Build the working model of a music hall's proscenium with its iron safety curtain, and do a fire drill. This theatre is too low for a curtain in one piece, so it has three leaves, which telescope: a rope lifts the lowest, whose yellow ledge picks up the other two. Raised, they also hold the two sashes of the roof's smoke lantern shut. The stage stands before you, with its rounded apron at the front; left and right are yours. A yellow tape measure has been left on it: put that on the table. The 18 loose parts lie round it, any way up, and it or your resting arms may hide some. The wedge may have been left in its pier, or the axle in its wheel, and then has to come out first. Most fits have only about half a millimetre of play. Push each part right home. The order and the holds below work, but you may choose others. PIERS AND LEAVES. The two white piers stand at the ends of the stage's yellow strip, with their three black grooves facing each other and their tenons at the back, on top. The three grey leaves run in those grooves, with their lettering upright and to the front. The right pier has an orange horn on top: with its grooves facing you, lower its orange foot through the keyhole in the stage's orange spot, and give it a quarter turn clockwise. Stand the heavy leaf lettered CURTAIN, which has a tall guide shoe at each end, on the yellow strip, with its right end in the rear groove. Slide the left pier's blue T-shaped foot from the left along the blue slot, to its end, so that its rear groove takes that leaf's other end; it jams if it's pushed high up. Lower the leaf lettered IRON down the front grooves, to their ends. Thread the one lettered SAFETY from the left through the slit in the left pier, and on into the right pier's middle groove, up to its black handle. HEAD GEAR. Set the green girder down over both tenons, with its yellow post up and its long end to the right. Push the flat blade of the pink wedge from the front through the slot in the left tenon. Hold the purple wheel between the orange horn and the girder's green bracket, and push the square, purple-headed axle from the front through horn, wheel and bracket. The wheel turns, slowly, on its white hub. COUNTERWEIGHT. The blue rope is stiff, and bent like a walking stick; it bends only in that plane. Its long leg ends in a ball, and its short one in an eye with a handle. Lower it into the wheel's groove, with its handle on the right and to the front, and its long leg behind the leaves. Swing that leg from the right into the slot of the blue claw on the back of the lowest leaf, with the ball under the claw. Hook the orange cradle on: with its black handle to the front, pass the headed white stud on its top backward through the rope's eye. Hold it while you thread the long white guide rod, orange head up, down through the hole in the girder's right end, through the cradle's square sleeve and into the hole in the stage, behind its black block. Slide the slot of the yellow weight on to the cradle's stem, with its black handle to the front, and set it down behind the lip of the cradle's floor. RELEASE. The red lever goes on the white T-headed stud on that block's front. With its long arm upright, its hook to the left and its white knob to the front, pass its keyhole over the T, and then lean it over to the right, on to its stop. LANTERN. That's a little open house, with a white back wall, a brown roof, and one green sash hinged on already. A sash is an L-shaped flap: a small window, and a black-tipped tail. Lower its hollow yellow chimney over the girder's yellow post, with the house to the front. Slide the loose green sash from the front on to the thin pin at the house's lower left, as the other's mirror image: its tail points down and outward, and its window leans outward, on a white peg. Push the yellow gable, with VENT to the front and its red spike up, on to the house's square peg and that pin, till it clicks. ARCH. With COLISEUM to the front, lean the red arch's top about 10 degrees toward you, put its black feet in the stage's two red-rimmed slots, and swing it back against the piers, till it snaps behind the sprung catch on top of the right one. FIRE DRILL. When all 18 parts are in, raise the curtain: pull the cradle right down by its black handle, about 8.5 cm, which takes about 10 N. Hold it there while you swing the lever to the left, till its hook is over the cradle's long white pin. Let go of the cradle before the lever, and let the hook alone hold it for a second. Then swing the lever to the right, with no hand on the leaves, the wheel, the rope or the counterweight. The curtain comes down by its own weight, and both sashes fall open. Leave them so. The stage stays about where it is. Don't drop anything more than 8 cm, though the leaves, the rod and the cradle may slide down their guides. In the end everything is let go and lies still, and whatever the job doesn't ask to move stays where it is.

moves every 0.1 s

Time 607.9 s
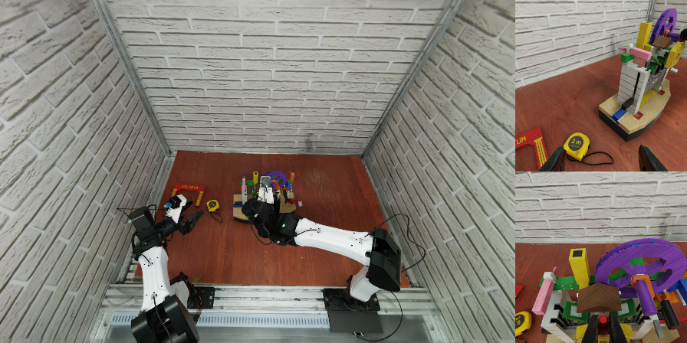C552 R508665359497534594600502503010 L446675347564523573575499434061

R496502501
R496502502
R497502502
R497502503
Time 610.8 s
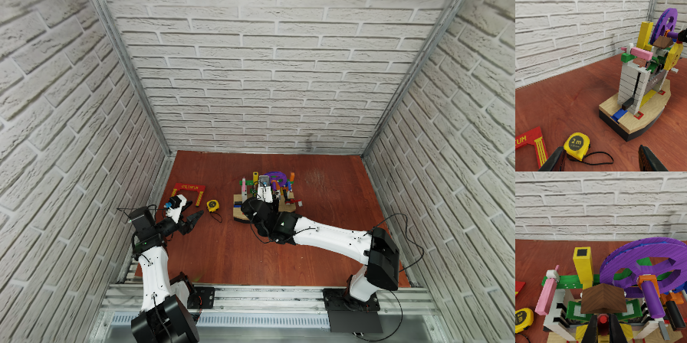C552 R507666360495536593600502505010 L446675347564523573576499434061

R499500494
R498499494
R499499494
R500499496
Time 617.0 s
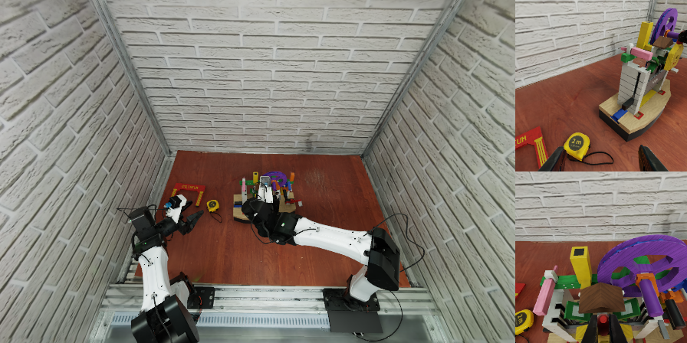C552 R508666360495535594600503504010 L446675347564523573576499434061

R500499497
R500499497
R500498497
R501498498
R501497499
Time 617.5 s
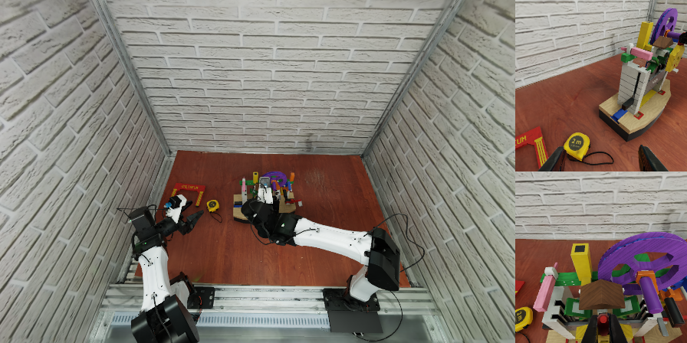C552 R508667359495536593600502504010 L446675347564523573576499434061

R501497500
hold
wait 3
R499500502501500499491
R500500504
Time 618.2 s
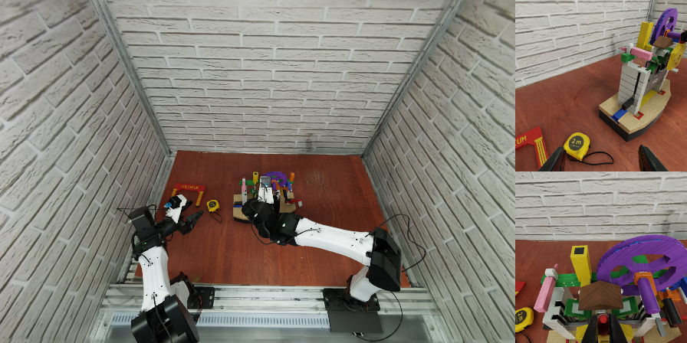C552 R508666359495535593600502505010 L446675347564523573576499434061

R500500504
R500500505
R499500505
R499501505
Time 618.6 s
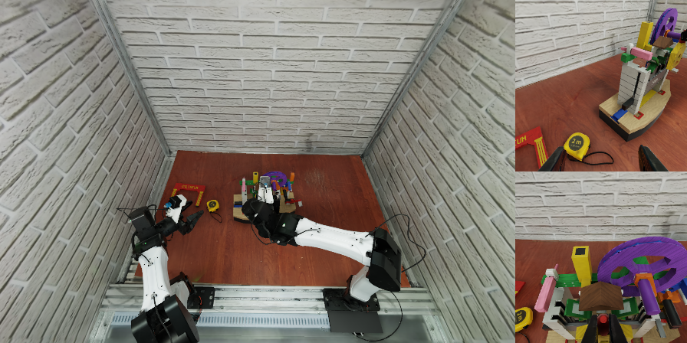C552 R508666359495535593600501505010 L446675347564523573576499434061

R498501506
R498501507
R499501507
R499501507
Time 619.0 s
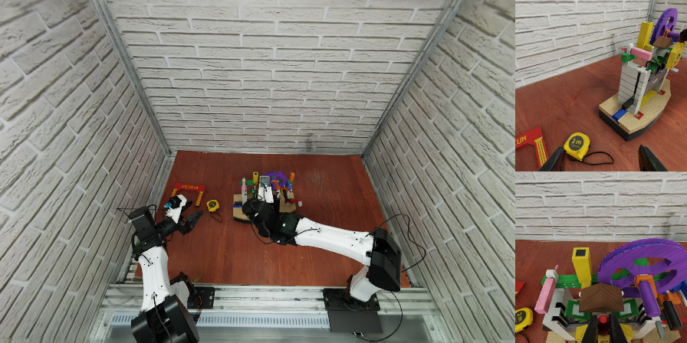C552 R508666359495535594600501505010 L446675347564523573576499434061

R498502506
R498501505
R498501505
R498502505
R498502505
R498502504
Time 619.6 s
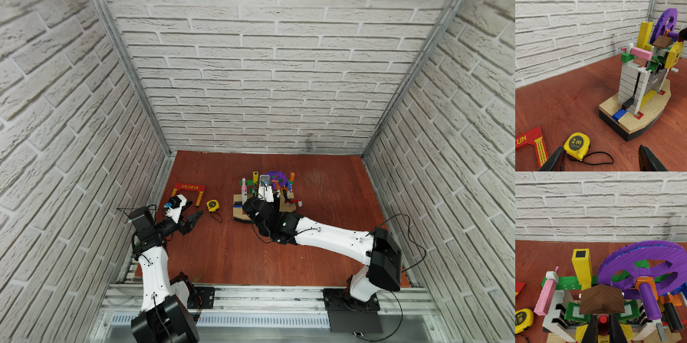C552 R508665360494535594600502506010 L446675347564523573576499434061

R499502503
R499502502
R499501501
hold
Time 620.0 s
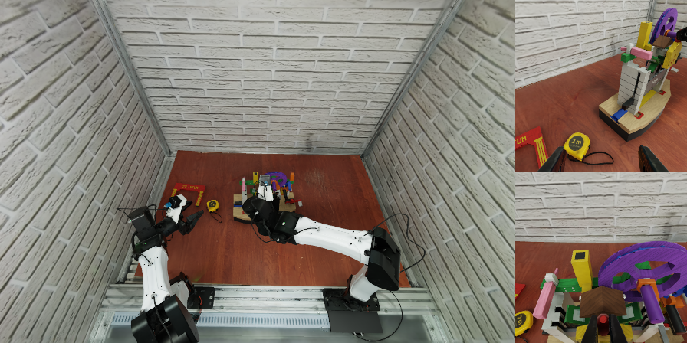C552 R508666361494535594600502505010 L446675347564523573576499434061

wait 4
R500500502
R500500504
R500500505
R499499505499500500491
